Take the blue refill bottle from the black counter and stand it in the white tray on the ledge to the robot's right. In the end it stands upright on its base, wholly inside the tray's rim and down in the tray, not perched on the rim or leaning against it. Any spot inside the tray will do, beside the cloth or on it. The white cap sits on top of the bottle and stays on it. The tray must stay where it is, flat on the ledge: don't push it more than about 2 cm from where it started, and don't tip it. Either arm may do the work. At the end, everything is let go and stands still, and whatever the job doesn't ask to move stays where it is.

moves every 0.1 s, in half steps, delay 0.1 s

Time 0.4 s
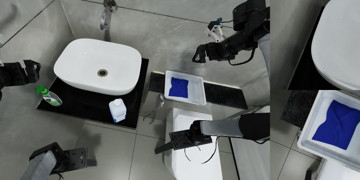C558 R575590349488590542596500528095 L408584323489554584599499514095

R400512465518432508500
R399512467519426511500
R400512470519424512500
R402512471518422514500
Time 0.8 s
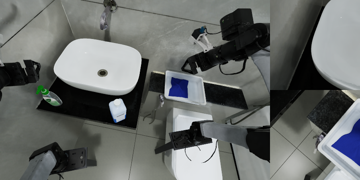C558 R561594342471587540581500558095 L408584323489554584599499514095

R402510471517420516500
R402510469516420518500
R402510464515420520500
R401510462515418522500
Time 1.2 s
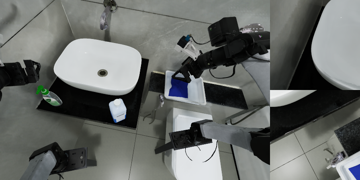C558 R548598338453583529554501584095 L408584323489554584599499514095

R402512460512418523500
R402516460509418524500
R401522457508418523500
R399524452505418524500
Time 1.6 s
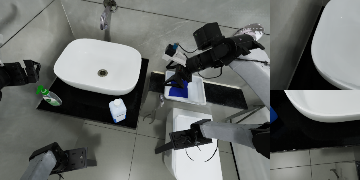C558 R532602332437577507513501599095 L408584323489554584599499514095

R398524449502418525500
R402526449500424524500
R406526451499432523500
R418522454499444522500
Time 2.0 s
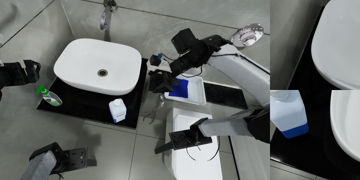C558 R519608326434573484480502598095 L408584323489554584599499514095

R427518458498454519500
R444510467499470517500
R458506475499482513500
R477500483498492510500
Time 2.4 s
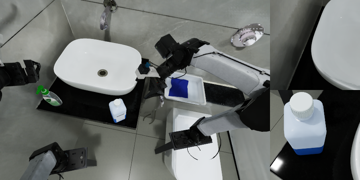C558 R510612322433570474462499593095 L408584323489554584599499514095

R487500486495494507500
R493498486491496505500
R494498484492496503500
R496498485492496503500
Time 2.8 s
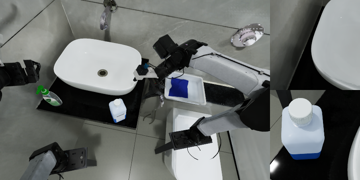C558 R509612322433569474462497592095 L408584323489554584599499514095

R496498485492496503500
R495500487492498503500
R498502488493498501500
R499502493
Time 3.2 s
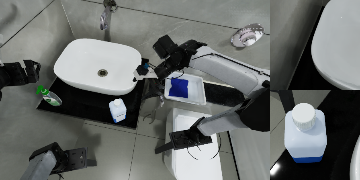C558 R508611320432567471460499592095 L408584323489554584599499514095

hold
hold
hold
hold
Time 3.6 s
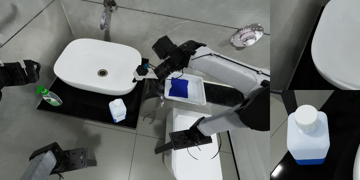C558 R508612320432567471460500592095 L408584323489554584599499514095

R489508491502500496500
R474516484503498493500
R449532471507496483500
R432548471515496476500
R423560476517500477500
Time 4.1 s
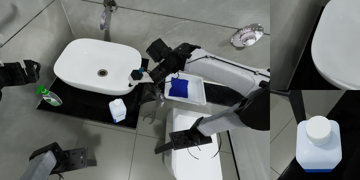C558 R502615312438570465454504589095 L408584323489554584599499514095

R421560486519504482500
R431556503519510491500
R441556511516512498500
R455550518514512502500
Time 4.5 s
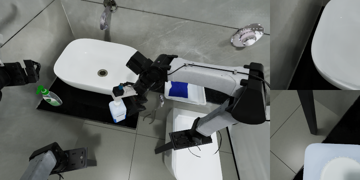C558 R492626306446577466452505588095 L408584323489554584599499514095

R466548518512510503500
R474540515511508500500
R481534514509506500500
R484518517510506502500
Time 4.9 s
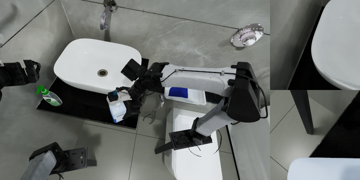C558 R488632305446578468454505589095 L408584323489554584599499514095

R486512518509506504500
R490508518510504502500
R491506516510504502500
R494506515508504501500
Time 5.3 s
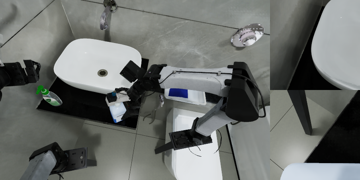C558 R487633306445577469455504589095 L408584323489554584599499514095

R494504515508504501500
R495504515508502501500
R495504515508502501500
R496504514508502501500
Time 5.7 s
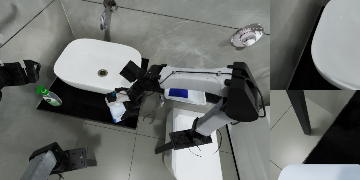C558 R487633306444578470455503589095 L408584323489554584599499514095

R498504510506502501500
R499502506
hold
hold
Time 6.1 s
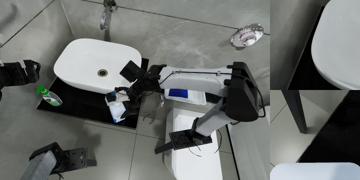C558 R487634308444578473456500590095 L408584323489554584599499514095

hold
hold
R500500500500500500460
R500500500500500500460
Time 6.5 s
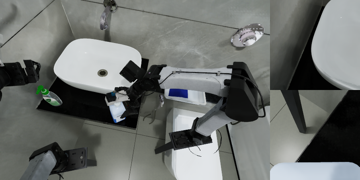C558 R487634308444578473456500590076 L408584323489554584599499514095

R500500500500500500460
R501500498498500499460
R501500498498500499460
R501500498498500499460
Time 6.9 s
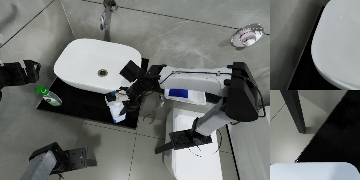C558 R486634308444578473457500590065 L408584323489554584599499514095

R504486495
R509472495
R518444493
R525414491
R554384501501512503490
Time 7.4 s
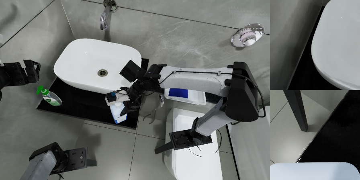C558 R489633307448580471457504590065 L408584323489554584599499514095

R572358514504524511490
R603374538507546514490
R625404558505564513490
R635454567503574508490
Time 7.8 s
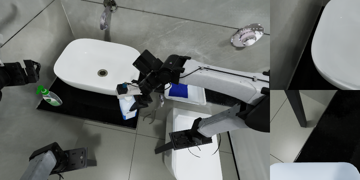C558 R504617311441579484473499596065 L408584323489554584599499514095

R629488569498578504490
R614498569498578504490
R604494573504578506490
R596488574507578509490
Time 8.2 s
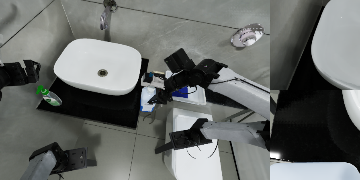C558 R526620321443582507515502599065 L408584323489554584599499514095

R594486575509578508490
R593488577511578509490
R591488581514580508490
R592488584516580509490
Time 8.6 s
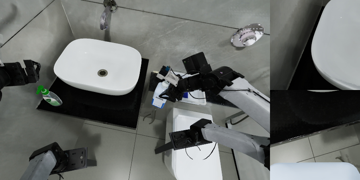C558 R543624329452583528554503584064 L408584323489554584599499514095

R593484588518580508490
R597482594521580507490
R600480597522580505490
R605480600523582503490
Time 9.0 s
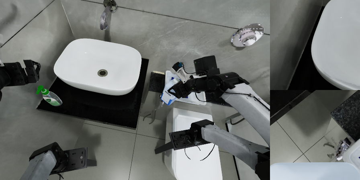C558 R559628338469584544583502556064 L408584323489554584599499514095

R610482604523582503490
R621486609523582501490
R632486614526584500490
R630480613528576497490
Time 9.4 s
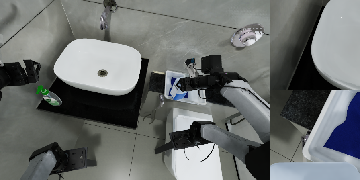C558 R577633349490586550599501517064 L408584323489554584599499514095

R625476613528568495490
R608466603530550496490
R597452598533538495490
R574434591536524492490
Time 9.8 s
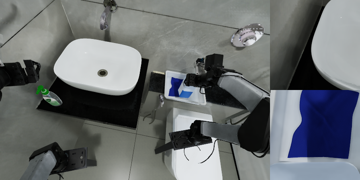C558 R594641358506588548599500487064 L408584323489554584599499514095

R556430583536514492490
R536430568534506493490
R526434555531504494490
R521436548529504493490
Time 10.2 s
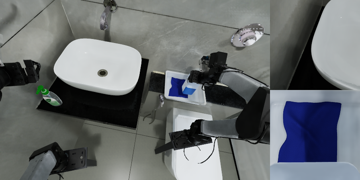C558 R598640361509586550599500483064 L408584323489554584599499514095

R519438547527502492490
R517438547527502492490
R517438547527502492490
R516442544525502493490
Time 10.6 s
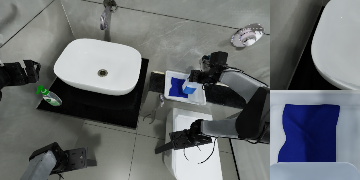C558 R598637364510584554599499483064 L408584323489554584599499514095

R514454532520502493490
R509470519515502496490
R504484506507500499490
R502494501
